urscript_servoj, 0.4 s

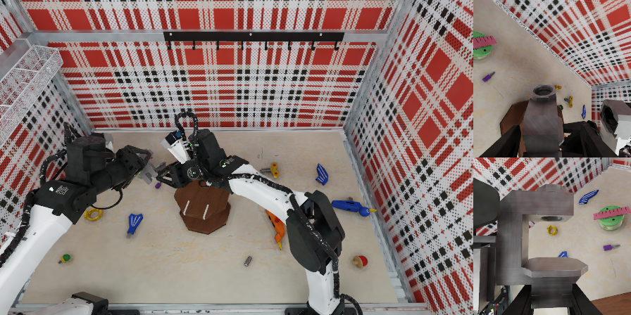R joints 43 111 93 -12 -34 16, 337 142 239, 14 90 -42, 79 -35 -50, 31. L joints -16 66 67 -32 5 -53, 345 191 295, 79 -32 -52, 20 -67 72, 57. Camera -124 -61 876, 64 -1 -77, -1 -100 1
servoj([0.7572, 1.9401, 1.6271, -0.2113, -0.6004, 0.2761]) # right
rq_move(170) # right
servoj([-0.2813, 1.1583, 1.1708, -0.5650, 0.0912, -0.9288]) # left
rq_move(96) # left

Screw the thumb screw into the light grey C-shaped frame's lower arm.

servoj([0.7577, 1.9229, 1.6250, -0.2115, -0.5952, 0.2706]) # right
rq_move(255) # right
servoj([-0.2818, 1.1599, 1.1735, -0.5688, 0.0873, -0.9283]) # left
rq_move(209) # left
